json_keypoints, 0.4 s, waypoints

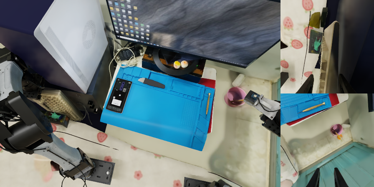R 281 -336 224, 39 -2 -92, 83 -43 36, 26. L 251 515 81, -3 12 -99, 99 15 -1, 44. Camera 43 39 807, 37 7 -93, 19 -98 0
{"right": {"points": [234.4, -333.0, 334.5, 262.1, -325.9, 215.7, 300.1, -345.6, 232.3]}, "left": {"points": [254.1, 500.3, 200.4, 282.9, 520.0, 81.1, 219.1, 510.6, 81.6]}}

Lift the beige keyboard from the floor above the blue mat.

{"right": {"points": [234.2, -332.3, 333.8, 262.3, -326.1, 215.1, 300.2, -345.6, 231.9]}, "left": {"points": [254.4, 497.9, 183.1, 283.7, 516.4, 63.8, 220.0, 507.4, 64.1]}}
